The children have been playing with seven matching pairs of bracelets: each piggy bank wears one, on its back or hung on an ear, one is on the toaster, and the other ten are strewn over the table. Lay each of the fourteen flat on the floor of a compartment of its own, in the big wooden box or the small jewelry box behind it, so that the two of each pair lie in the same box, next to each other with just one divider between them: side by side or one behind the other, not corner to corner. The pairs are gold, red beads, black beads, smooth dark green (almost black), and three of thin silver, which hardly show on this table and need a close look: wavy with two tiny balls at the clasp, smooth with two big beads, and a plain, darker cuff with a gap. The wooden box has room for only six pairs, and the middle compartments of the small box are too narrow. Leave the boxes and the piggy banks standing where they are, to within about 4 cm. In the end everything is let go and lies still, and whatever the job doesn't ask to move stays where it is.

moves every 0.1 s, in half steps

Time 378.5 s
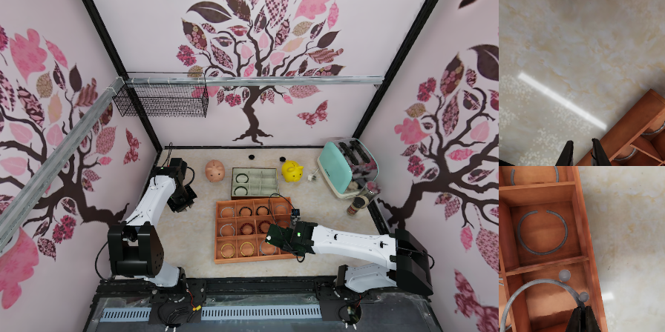C550 R546698320519588544598484490006 L436688349500600505577497564016

R513492502506502497495
R513492502506502497495
R513492502506502497495
R513492502506502497495
R513494502
R512496500
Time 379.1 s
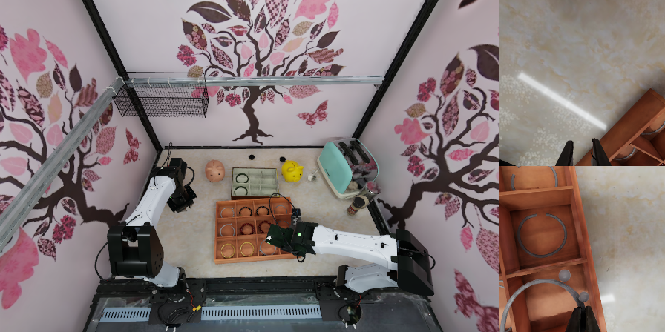C550 R547697320519587545598484489006 L436688349500600505577497564016

R510498498
R508498499
R506500499
R506500499
R506500499
R506500499
R506500499
R506500499
R506500497
R504500497
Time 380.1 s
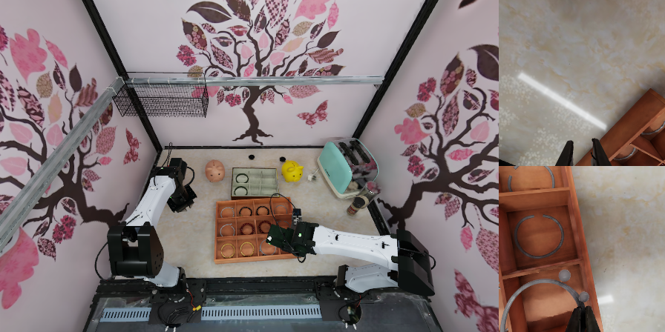C550 R547697320520587546598483488006 L436688349500600505577497564016

hold
hold
hold
R502508498502498500495
R501518494502496500495
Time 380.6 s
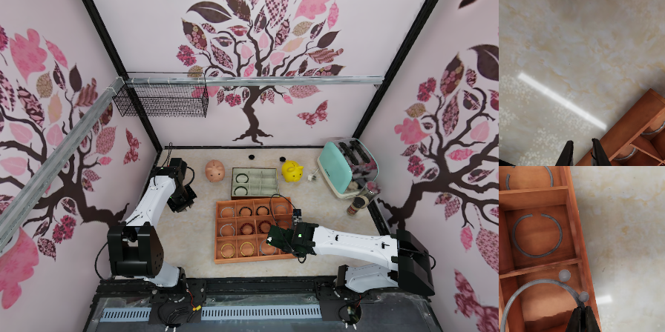C550 R548698320521586546598482489006 L436688349500600505577497564016

R499526496
R492526499
R489526504
R487526504
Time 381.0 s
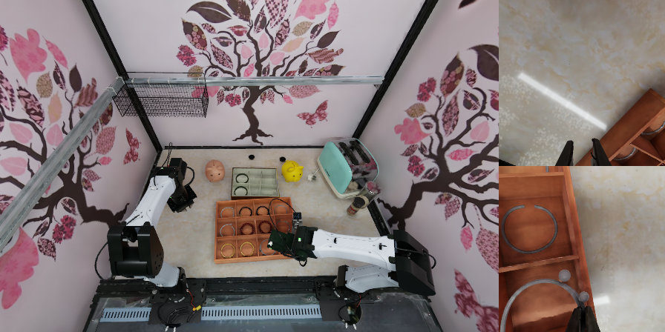C550 R549702319521586546598481490006 L436688349500600505577497564016

R489530504
R487530504
R487532504
R487534504500498502495
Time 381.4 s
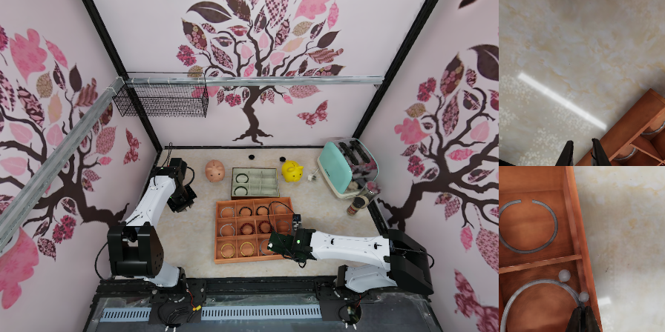C550 R549706319521586546598482490006 L436688349500600505577497564016

R489524504
R489522504
R489520504
R491524504
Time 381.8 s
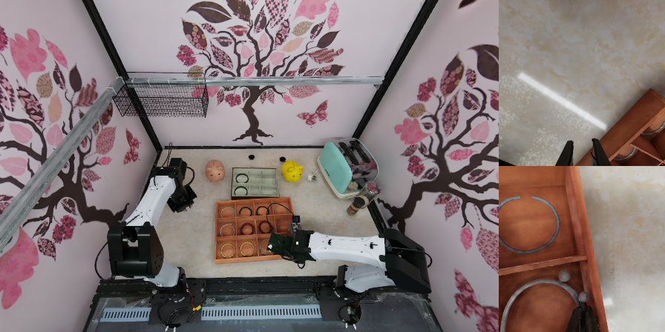C550 R549708319520586547598482490006 L436688349500600505577497564016

R492526501
R490524502
R491524504
R491518504
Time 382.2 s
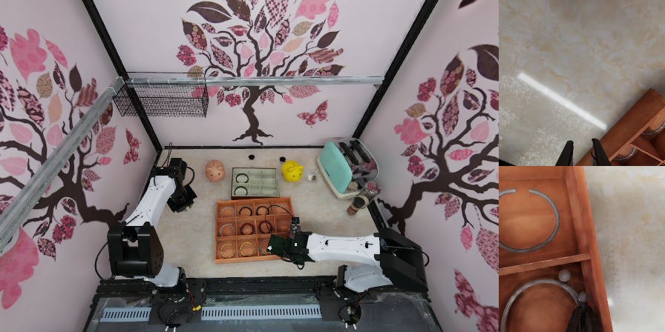C550 R549711319520586547598482490006 L436688349500600505577497564016

R491514504
R492510503
R492508503
R494508501
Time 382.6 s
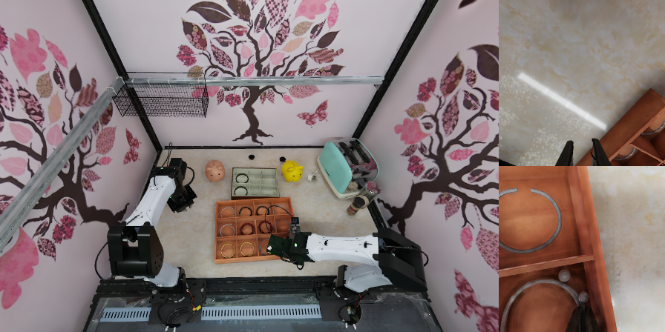C550 R548712319520586547598483490006 L436688349500600505577497564016

R494508501
R494508501
R496508503
R496508503
R496506501
R496506501
R496506503
R494506503
R496506501
R494506501
R496506503
R496506503
R496506503
R494506501
R494506501
R496506503
R496504503
R496504501
R496504501
R496504501
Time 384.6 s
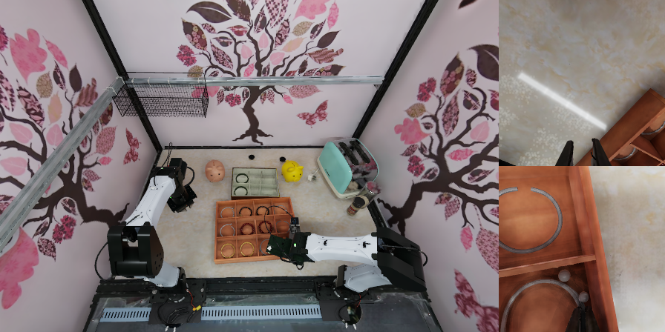C550 R548712319520586547598483490006 L436688349500600505577497564016

R496504501500498500514
R496504501500498500507
R496504501500498500505
R496504501
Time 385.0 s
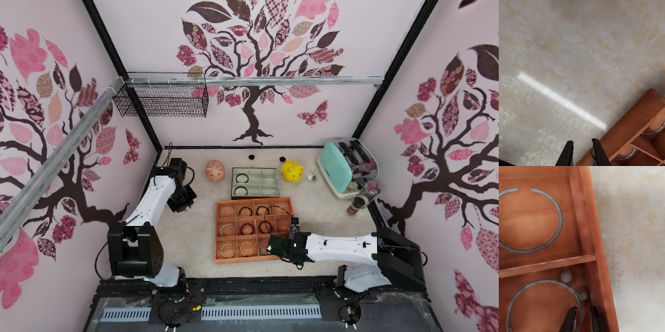C550 R548712319520586547598483490013 L436688349500600505577497564016

R496504501
R498504500
R498504500
R502494500
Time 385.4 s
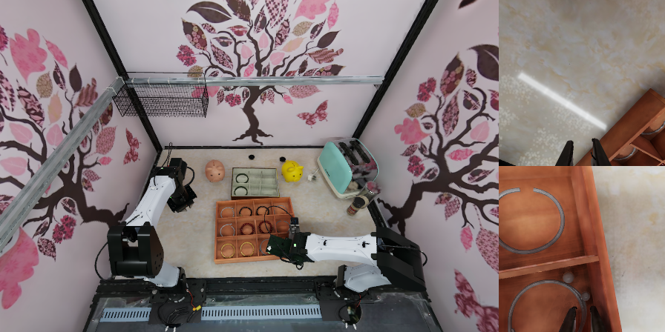C550 R548712319519586547598484490013 L436688349500600505577497564016

R506486499499500496500
R508468497
R506450497
R500436500500500498500
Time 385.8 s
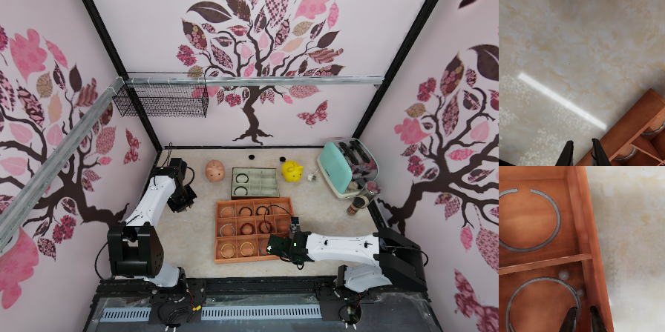C550 R548709319521586547598482491013 L436688349500600505577497564016

R500432502
R491432506493502497500
R482432511489502496500
R459422519484502499500
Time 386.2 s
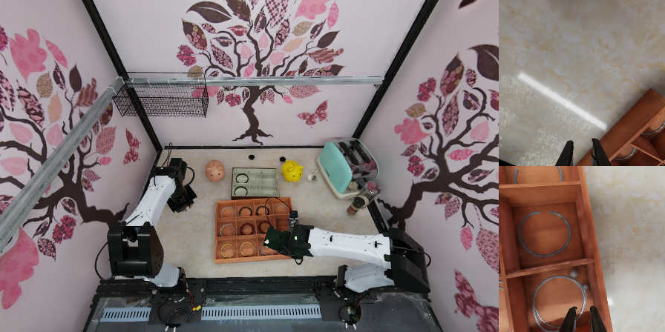C550 R544699321519586547598483491013 L436688349500600505577497564016

R447420520475502498500
R432420518468500502500
R426422515463496507500
R426432509461492511500
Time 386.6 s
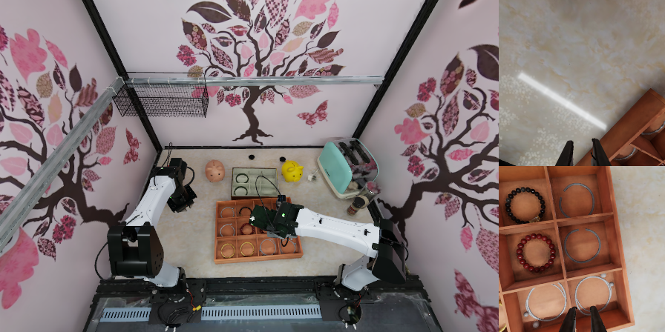C550 R530685328515591539599487491013 L436688349500600505577497564016

R430440504462490513500
R437452501466488514500
R440458503468488514500
R449466501474490513500
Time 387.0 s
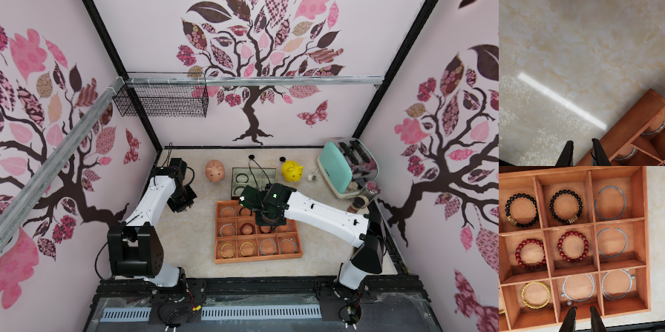C550 R519677331506596528600494497013 L436688349500600505577497564016

R456468502477490510500
R469474497483492507500
R477476498487494504500
R487482496489498504500
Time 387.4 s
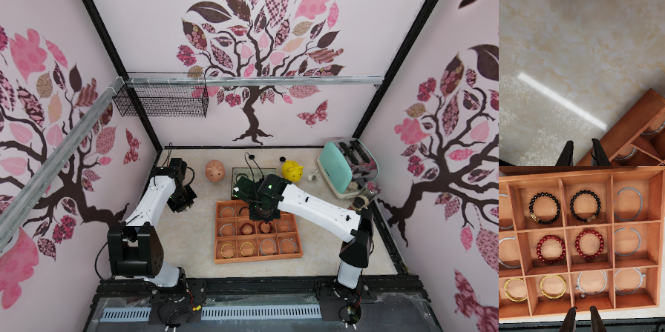C550 R513672332502597524600498501013 L436688349500600505577497564016

R489488496491498504500
R495492495492500503500
R495496497492500503500
R495496497492500503500
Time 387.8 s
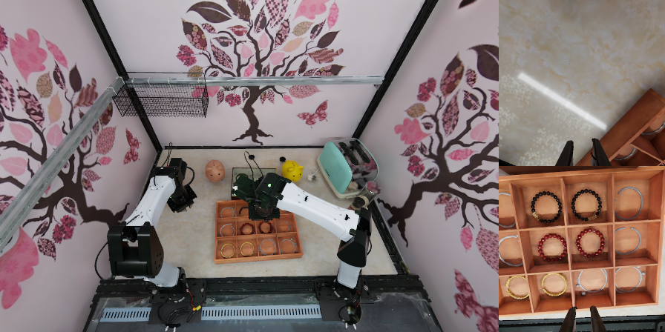C550 R513672332502597523600497501013 L436688349500600505577497564016

R493496497492500503500
R493496497492500503500
R494496499492500503500
R495498497495500505500
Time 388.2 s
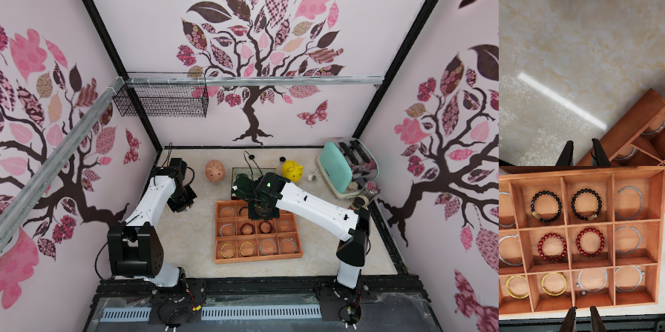C550 R513671332503597523600497501013 L436688349500600505577497564016

R496496499495500505500
R496498499495500505500
R496498499495500505500
R496498499495500505500
R496498499495500505500
R496498499495500505500
R496496499495500505500
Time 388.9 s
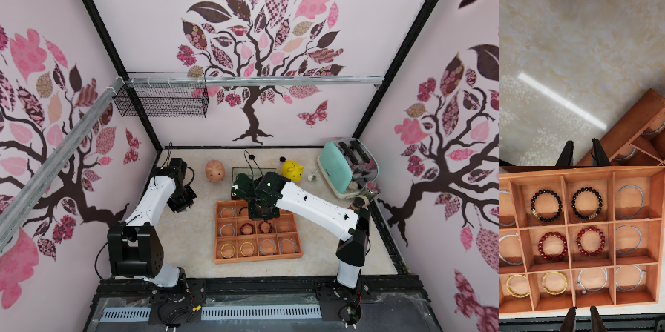C550 R513672332502598522600498501013 L436688349500600505577497564016

R496496499
R496496499
R496496499
R496496501
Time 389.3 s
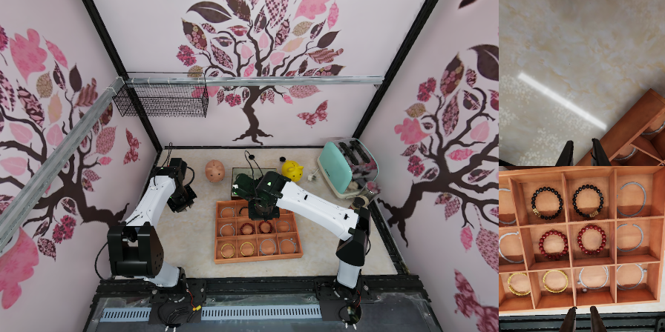C550 R513672332501598520600498501013 L436688349500600505577497564016

R496496501
R496494501
R496496501
R496496501
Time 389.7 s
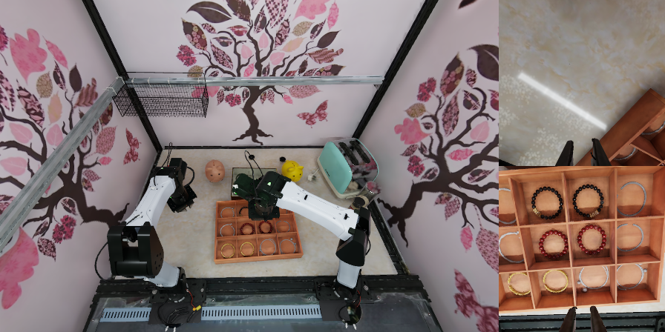C550 R513672332501598520600498501013 L436688349500600505577497564016

R496496501
R496494501
R496496501
R496496501
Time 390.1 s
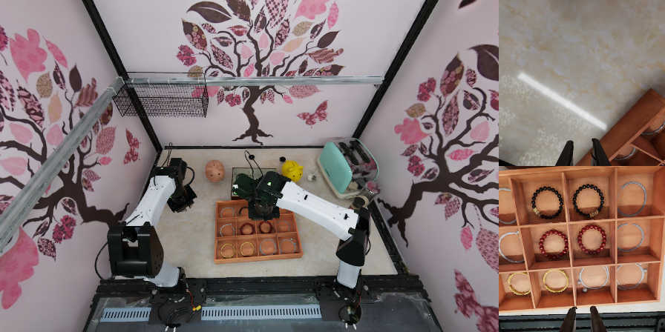C550 R513672332501598520600498501013 L436688349500600505577497564016

R498496500
R498496500
R496496501
R496496501
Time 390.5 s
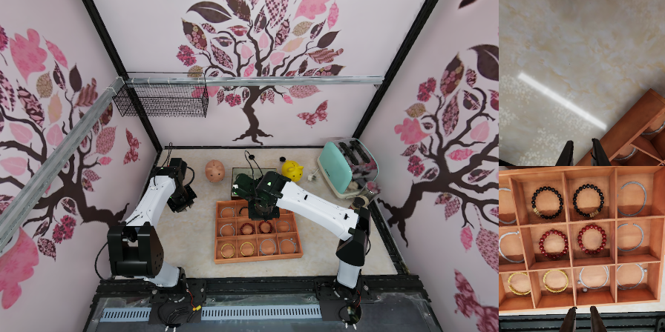C550 R513672332501598520600498501013 L436688349500600505577497564016

R496496501
R496496501
R498496500
R498496500
R498496500
done
